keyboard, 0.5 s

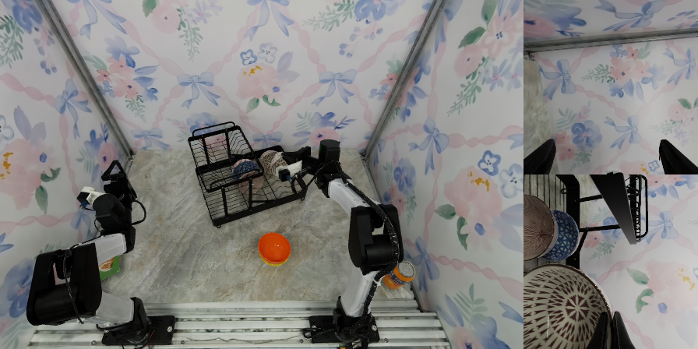R 96 659 635, -72 26 64, -11 -96 27, 6. L -458 647 535, -31 -9 95, 12 -99 -6, 93. Camera 895, 1 77 64, 100 -2 0

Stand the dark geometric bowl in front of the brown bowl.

R> a9 f50 w34 i7 q1 l1 x6
